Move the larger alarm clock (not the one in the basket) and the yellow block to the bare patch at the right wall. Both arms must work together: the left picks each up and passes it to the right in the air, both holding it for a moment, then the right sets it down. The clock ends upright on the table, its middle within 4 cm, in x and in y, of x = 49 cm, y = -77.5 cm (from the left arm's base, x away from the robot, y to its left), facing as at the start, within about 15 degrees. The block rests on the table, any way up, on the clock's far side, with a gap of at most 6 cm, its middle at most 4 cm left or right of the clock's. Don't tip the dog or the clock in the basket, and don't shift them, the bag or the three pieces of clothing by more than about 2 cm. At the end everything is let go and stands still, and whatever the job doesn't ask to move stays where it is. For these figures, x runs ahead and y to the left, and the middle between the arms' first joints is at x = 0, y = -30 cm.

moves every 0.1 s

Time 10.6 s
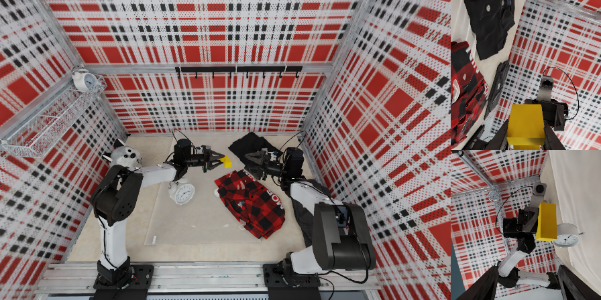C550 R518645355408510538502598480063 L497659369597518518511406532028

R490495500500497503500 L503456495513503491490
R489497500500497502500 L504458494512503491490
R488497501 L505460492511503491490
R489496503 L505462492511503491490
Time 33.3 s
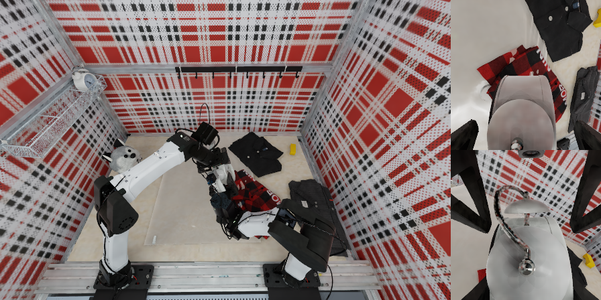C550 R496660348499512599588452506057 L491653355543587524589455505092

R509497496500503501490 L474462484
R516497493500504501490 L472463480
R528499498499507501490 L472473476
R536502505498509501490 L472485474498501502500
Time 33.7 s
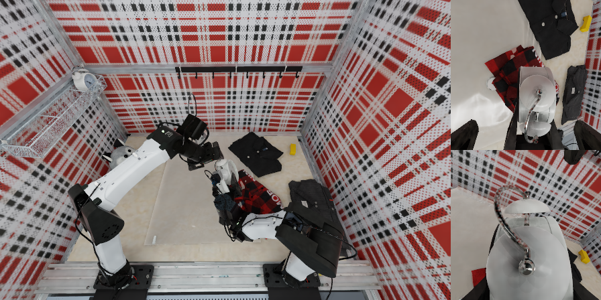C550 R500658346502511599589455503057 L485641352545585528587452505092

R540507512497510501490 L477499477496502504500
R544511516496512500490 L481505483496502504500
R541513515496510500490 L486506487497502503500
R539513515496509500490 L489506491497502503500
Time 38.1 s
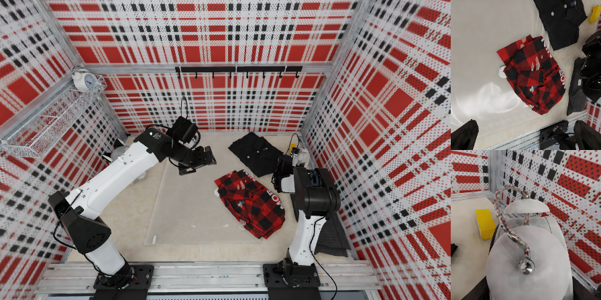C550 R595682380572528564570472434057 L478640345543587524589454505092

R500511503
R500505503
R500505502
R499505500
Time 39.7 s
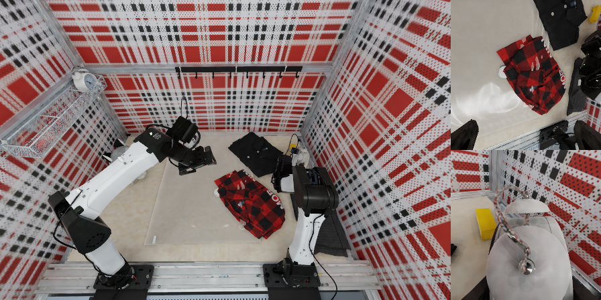C550 R595683381572527564569472434057 L478640345543587524589454505092

R500511497
R500510497
R499510496497500501514
R499510496497500501500
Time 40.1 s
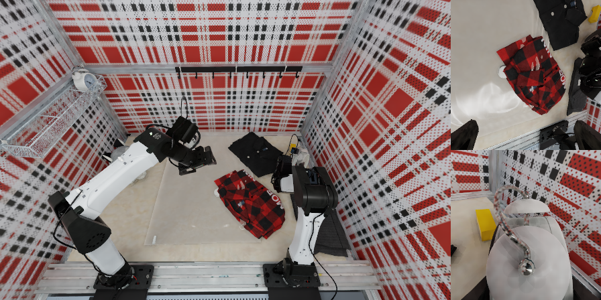C550 R595684381572527564570472434063 L478640345543587524589454505092

R499510496497500501500
R500506496498501501488
R500502497500501500488
R500500497500501500493
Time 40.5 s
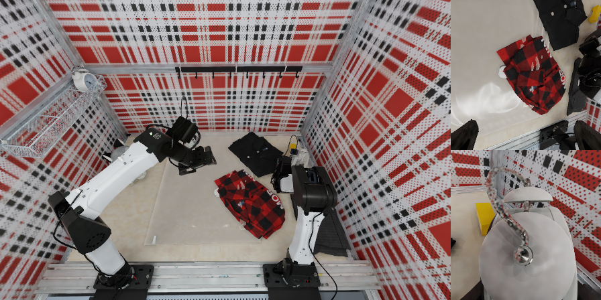C550 R595686381571529564570471435058 L478640345543587524589454505092

R500500498
hold
R500500498
R500500498500500500505
R500500499500500500505
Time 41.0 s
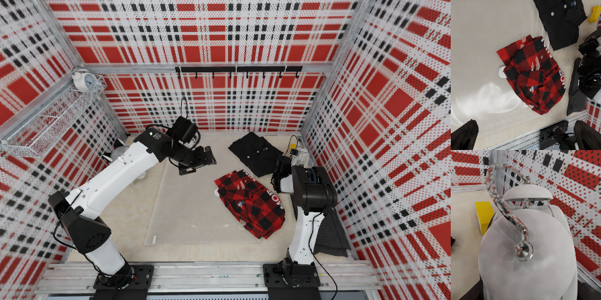C550 R595686381571529564570471435061 L478640345543587524589454505092

hold
R500498500
R500498500
R500498500
R500498500501500500531
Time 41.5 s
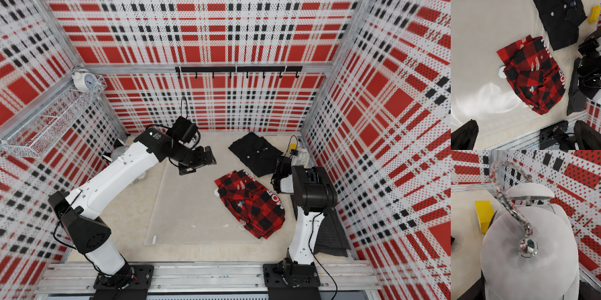C550 R595686380571530563570471435070 L478640345543587524589454505092

R500498500501500500531
R500498501501500500516
R500497501
R500497501
R500497501
R495494496
R490491491
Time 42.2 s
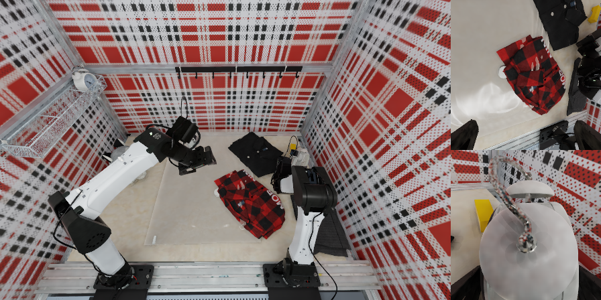C550 R595687379571530563570471435093 L478640345543587524589454505092

R484486484
R478478482
R477474481
R479475479
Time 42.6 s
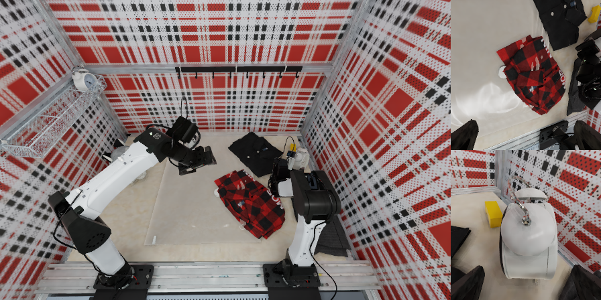C550 R588681375570529565571472436093 L478640345543587524589454505092

R483478479
R485481479498503499500
R489485482497503499500
R491489484497503499500
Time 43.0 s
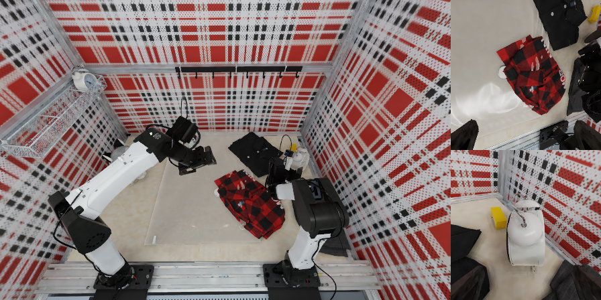C550 R582674370570527566571474435093 L478640345543587524589454505092

R496495488497503499500
R499500491497502499500
R501502494497502499500
R501501495497501499500
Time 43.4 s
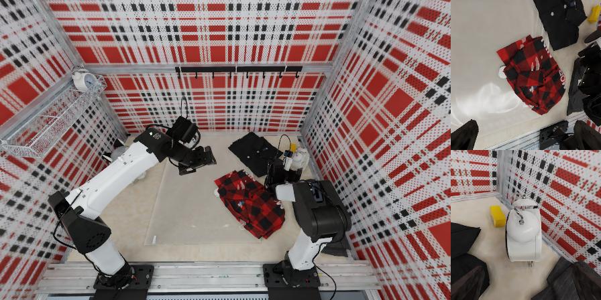C550 R581673369571528565570473435093 L478640345543587524589454505092

R501499496
R500498496
R500498497
R500498498
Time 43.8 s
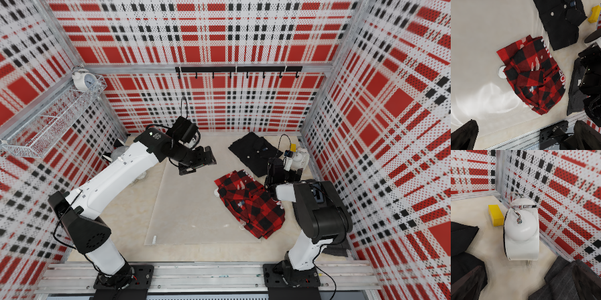C550 R581673368572529564570471434093 L478640345543587524589454505092

hold
hold
hold
hold
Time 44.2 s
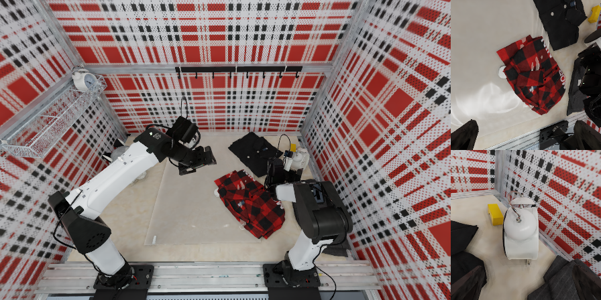C550 R581673368572529563570471435093 L478640345543587524589454505092

hold
hold
hold
hold
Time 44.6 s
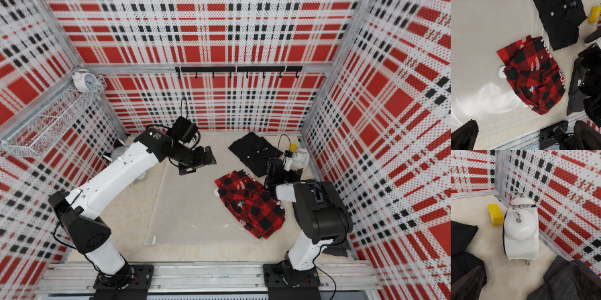C550 R581673368572529563570471435093 L478640345543587524589454505092

hold
hold
hold
hold
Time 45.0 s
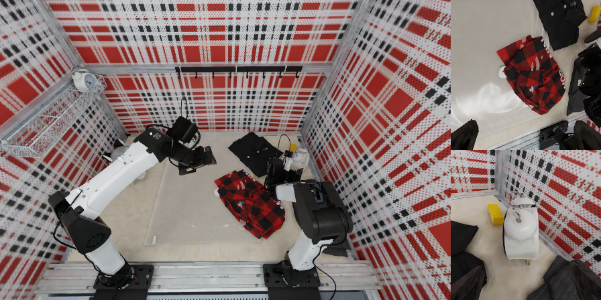C550 R581673368572529563570471435093 L478640345543587524589454505092

hold
hold
hold
hold
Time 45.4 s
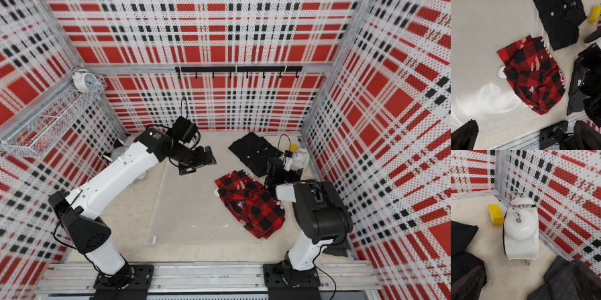C550 R581673368572529563570471435093 L478640345543587524589454505092

done
